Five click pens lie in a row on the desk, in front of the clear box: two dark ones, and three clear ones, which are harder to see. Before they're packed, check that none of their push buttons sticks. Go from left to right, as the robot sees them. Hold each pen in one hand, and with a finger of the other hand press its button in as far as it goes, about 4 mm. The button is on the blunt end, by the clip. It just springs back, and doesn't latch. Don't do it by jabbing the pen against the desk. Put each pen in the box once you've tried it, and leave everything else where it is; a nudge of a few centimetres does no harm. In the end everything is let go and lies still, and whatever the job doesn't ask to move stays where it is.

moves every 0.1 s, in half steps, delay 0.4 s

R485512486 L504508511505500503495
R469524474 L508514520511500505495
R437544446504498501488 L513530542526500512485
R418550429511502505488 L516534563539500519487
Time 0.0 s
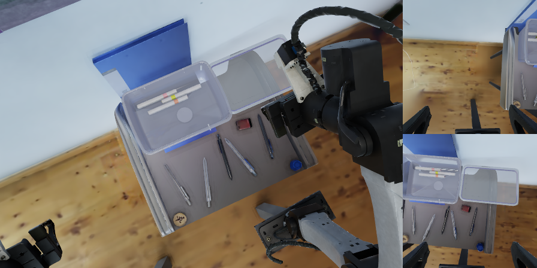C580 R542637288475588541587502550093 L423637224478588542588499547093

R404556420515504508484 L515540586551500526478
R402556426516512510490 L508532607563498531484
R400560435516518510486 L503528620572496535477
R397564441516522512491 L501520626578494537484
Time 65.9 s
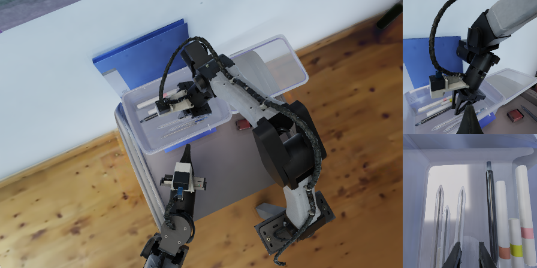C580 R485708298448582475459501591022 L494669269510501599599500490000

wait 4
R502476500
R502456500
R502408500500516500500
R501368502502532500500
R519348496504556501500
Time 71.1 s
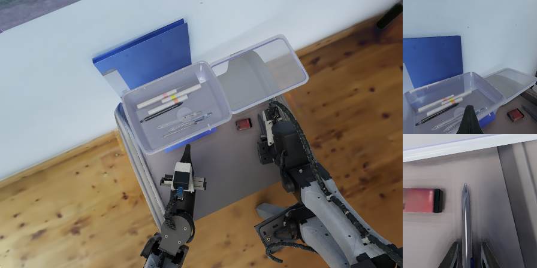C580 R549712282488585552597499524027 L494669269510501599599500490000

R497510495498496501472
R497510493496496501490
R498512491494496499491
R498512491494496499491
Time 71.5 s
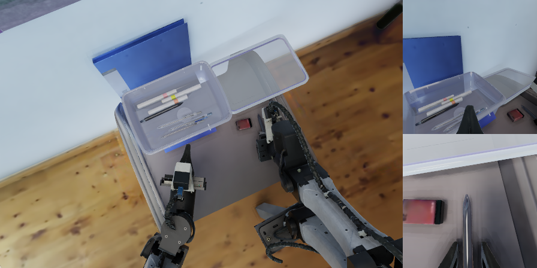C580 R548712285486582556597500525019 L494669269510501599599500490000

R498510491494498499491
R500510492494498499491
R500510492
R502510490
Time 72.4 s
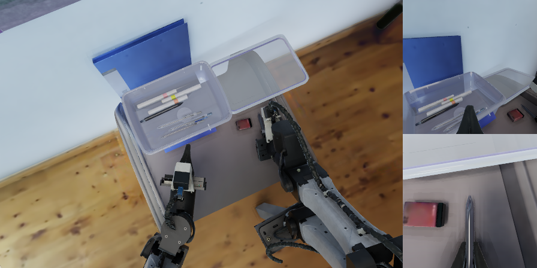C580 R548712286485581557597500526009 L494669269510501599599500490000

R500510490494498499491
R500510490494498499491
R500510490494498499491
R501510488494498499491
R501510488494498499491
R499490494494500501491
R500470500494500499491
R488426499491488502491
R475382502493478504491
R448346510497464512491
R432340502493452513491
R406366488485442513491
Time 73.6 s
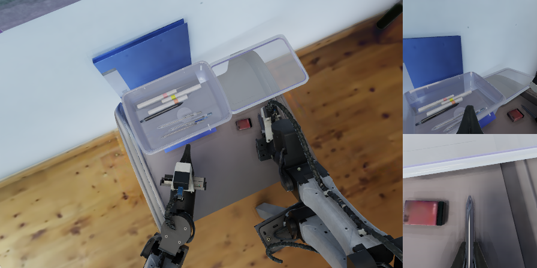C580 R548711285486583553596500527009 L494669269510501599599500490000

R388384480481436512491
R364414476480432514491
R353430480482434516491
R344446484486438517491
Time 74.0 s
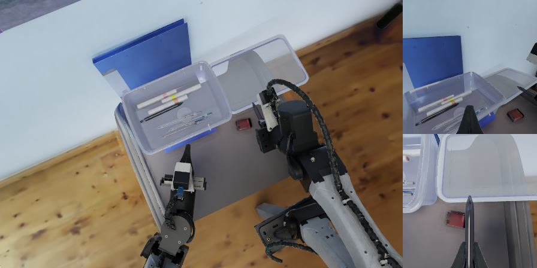C580 R541689289473583549591504542009 L494669269510501599599500490000

R338454491490442518491
R335454494491444520491
R336452500493446521491
R339450501495448523491 L503500515
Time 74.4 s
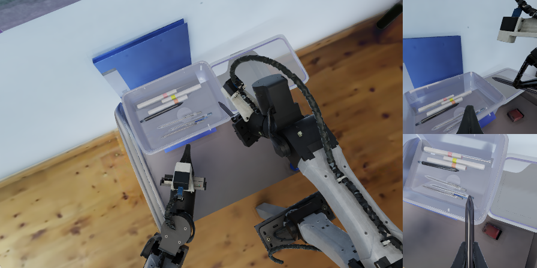C580 R519678288456586527571515568009 L494669269510501599599500490000

R344450498493448523491 L506500528
R376454493493456519491 L512496554500498500500
R405458492496466518491 L516484574
R450466486497478514491 L512480573
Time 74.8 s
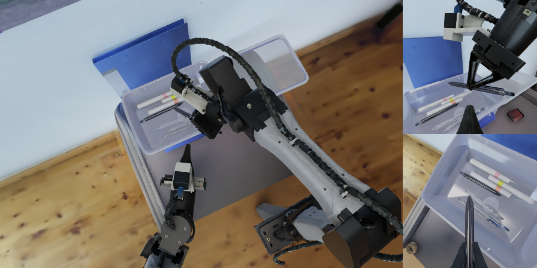C580 R493676288447585505548525584009 L494669269510501599599500490000

R474468488500488510491 L506488561
R486470490500492508491 L504494536
R487470495502494509491 L504496519
R486468497502496511491 L504494511
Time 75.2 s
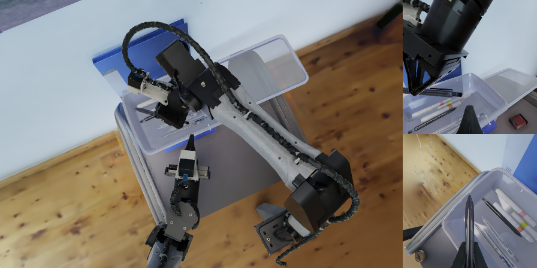C580 R474674289442581491528531591009 L496670276509502600600500491000

R486470499502496511491 L502492509
R488474499502496509491 L502490509
R490480500503498507491 L502490509
R494490499 L502490509
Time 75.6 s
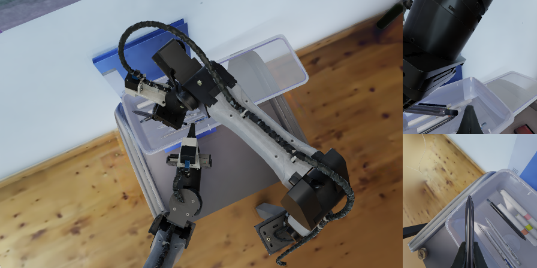C580 R474674288442581488525532591009 L496670281508502600600500492000

R498496500 L501494506
hold
hold
hold
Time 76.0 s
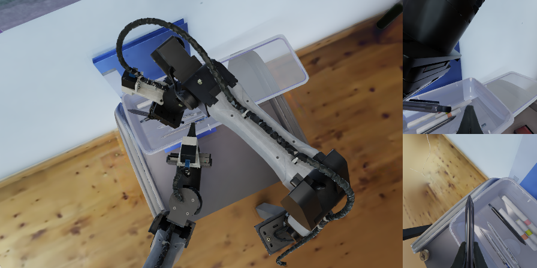C580 R472671288439579487523532592009 L497669282508502600600500492000

hold
hold
hold
R500498500 L491500502500498500500
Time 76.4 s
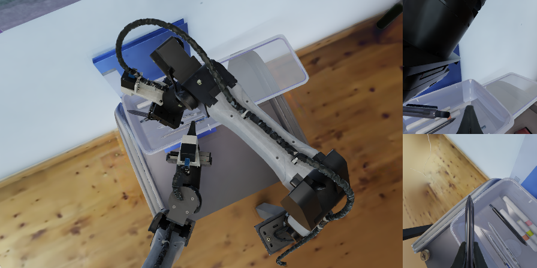C580 R472671287439578487522533592009 L497669282509502600600500491000

R499498498 L485500505500496500500
R499498498 L474500506500492500500
R499498496502498500491 L470500507500492500500
R499498496 L468500507500492500500
R499500496 L468500507500490500500
R501498496 L470500505500492500500
R503500495 L466500506500490500500
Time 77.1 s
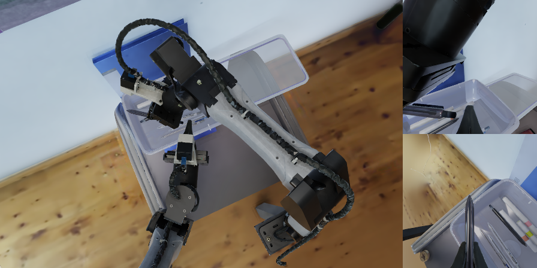C580 R471670287439578487522532592009 L494669283507502600600500493000

R505502495 L470500505500490500500
R508502494 L472500504500490500500
R510504492497500495491 L475500502500490500500
R510504492497500495491 L475500502500490500500
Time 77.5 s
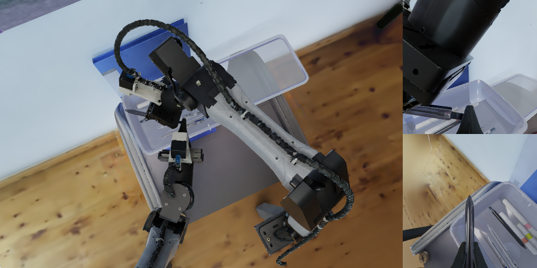C580 R470670288438578488521531593009 L491669284505502600600500495000

R510504494 L475500502500490500500
R508502494 L475500502500488500500
R508502494 L475500502500488500500
R507502496 L477500503500490500500
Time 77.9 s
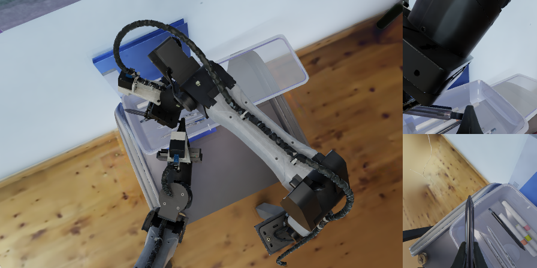C580 R470670288438577488521531593009 L491669284506502600600500494000

R507502496 L479500501500490500500
R507502496 L483500502500492500500
R507502496 L485500501500492500500
R507502496 L485500501500492500500
R507502496 L485500501500492500500
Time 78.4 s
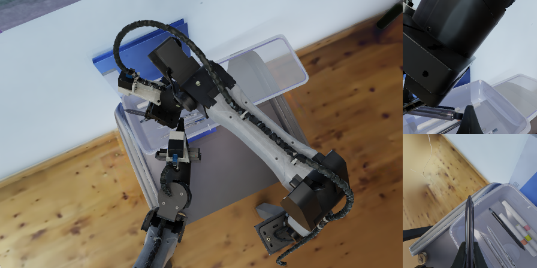C580 R470670288438577488520531593009 L490669285505502600600500495000

R507502496 L485500501500492500500
R507502496 L485500501500492500500
R507502496 L487500501500494500500
R508502494 L487500501500494500500
R506502493 L487500501500494500500
R506502493497502497491 L487500501500494500500
R507502496497502497491 L487500501500494500500
R507502496497502497491 L487500501500494500500
R507502496497502497491 L487500501500494500500
R506504493497502495491 L487500501500494500500
R506504493497502497491 L509500496500498500500
R507502496497502497491 L531500489500504500500
R512516503501494496491 L529500447500498500514
R513528507505484497491 L526500406500494500510
R518554529518466502491 L465500395500482500521
R522580555530450505491 L399488413504470499512
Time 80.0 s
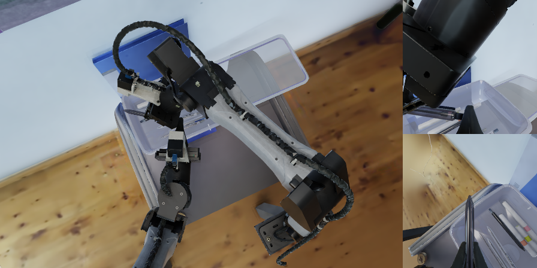C580 R470670287438577488520530593009 L490669284504502600600500496000

R514606573538434511491 L373478456507472497519
R503628573542424514491 L373478482509480498513
R490620561545416519491 L389484501507490497517
R482600551548414524491 L406492507504498499511
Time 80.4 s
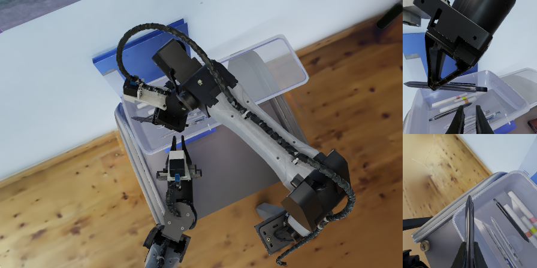C580 R476673285443580482514531594009 L484671273491505599600502509019

R471590543541434526491 L448492510504510499511
R466592539533456524491 L484492517504520499506
R467584537524474522491 L529492523504530501500
R467580535516486518491 L551490526504534501500
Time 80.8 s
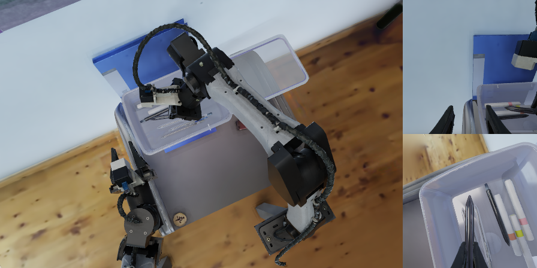C580 R482690292452584474483520597009 L452670268459503591591501541042

R467566537514492518491 L565488528506536499500
R467554535512494517491 L566486526506536499500
R469542534513496515514 L564486525506534499500
R470536532511496515513 L564486525506534499500
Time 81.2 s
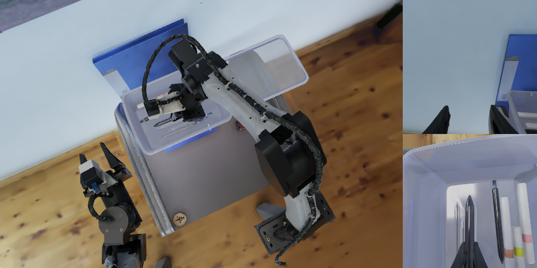C580 R482700292454584472462510592009 L438670267450504587587501550049

R473534529509498514511 L557486522506530501500
R473534529507498512500 L549490518504526501500
R473534527507498512500 L538494513502520500500
R473532527507498512500 L524498510500516500500
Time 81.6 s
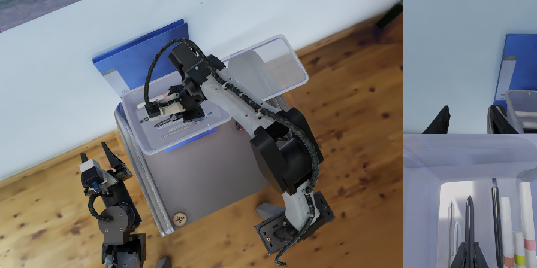C580 R481703293453584473460507591016 L439670267453504588588501547049

R476526525507498512500 L515498506500510500500
R478512524507498512500 L508500502
R481500520507498512500
R486496517508500508500
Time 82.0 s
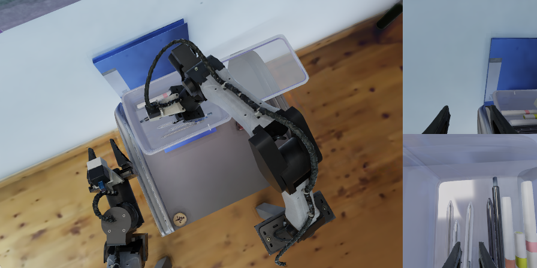C580 R481705293453584473460507591022 L444669270461502592592500539049

R489494512505500505500
R494496507
hold
hold
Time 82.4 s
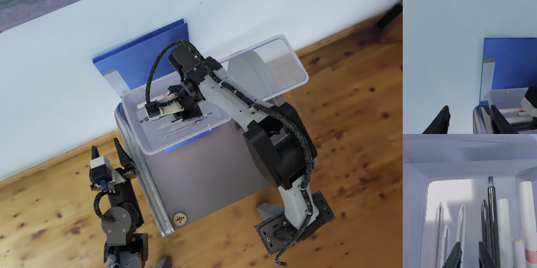C580 R479708295450583473459504591022 L446669270464502593593500536049

hold
hold
hold
hold
hold
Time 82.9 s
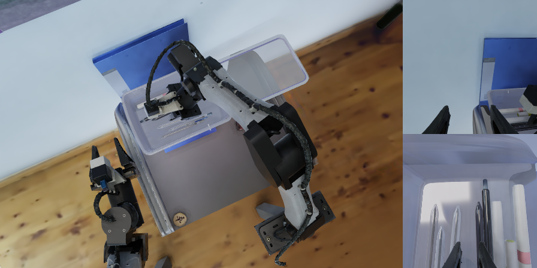C580 R478708296449582475459502591022 L446669270465502593593500535049

hold
R500482498
R500464498
R502422499500506500508
R505388497500512500508
R526356486500522500518
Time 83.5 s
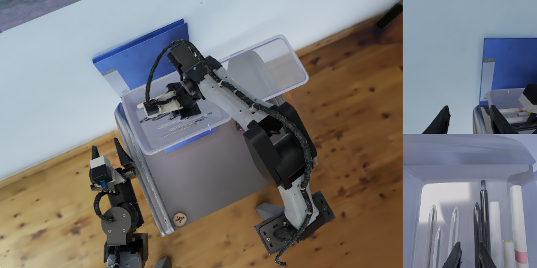C580 R478707297448582475459502591022 L446669270465502593593500535049

R544330478502532500514
R569338469502536499519
R587366461501536496512
R583418460496530493511
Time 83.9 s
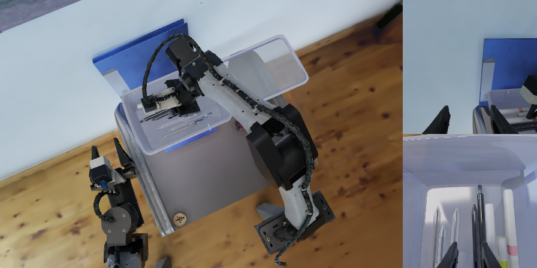C580 R477700297448582475461503592032 L446669270465501593593500535049

R569452467494526490506
R544480478494518490500
R528492486496512491500
R519496490500508492500
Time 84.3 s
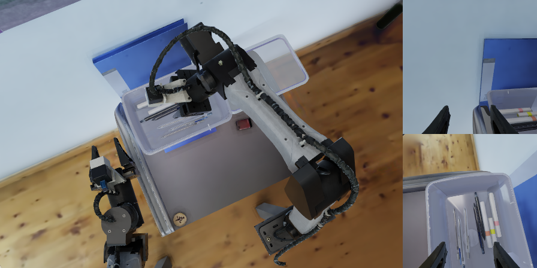C580 R485674294442580486474498597055 L446668270465501593593500535049

R516496493501506494500
R515494495503504495500
R515494495503504495500
R514494495503504497500
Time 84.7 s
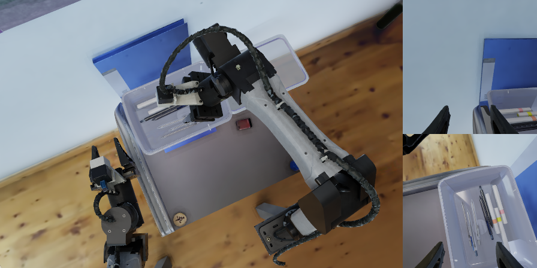C580 R491671291442581487481502598059 L446669270465502593593500535049

R509494496
R504496499
hold
hold
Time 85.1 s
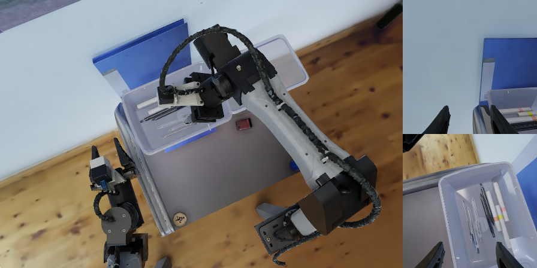C580 R492671291444582488482503598059 L446669270465502593593500535049

hold
hold
hold
hold
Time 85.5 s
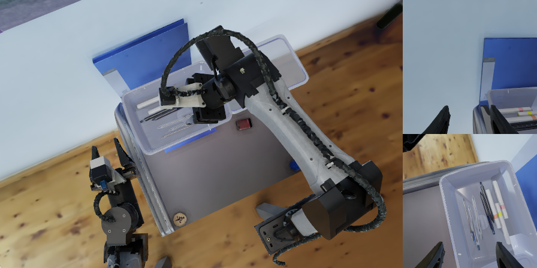C580 R493670290444582489484502599059 L446669270465502593593500535049

hold
hold
hold
hold
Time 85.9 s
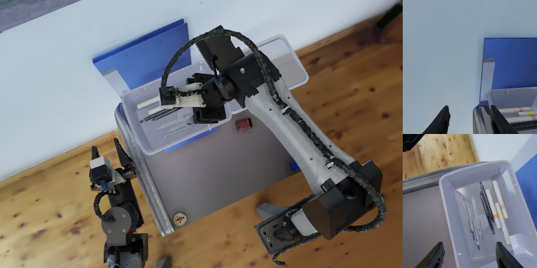C580 R493670291444582489484502599059 L446669270464502593593500536049

hold
hold
hold
hold
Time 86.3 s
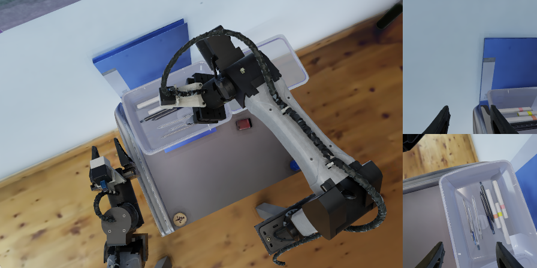C580 R493670291444582489484502599059 L446669270464502593593500536049

hold
hold
hold
hold
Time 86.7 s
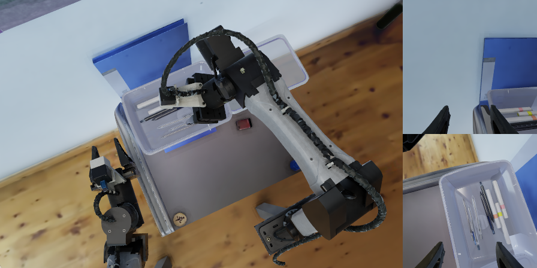C580 R493670291444582489484502599059 L446669270464502593593500536049

done
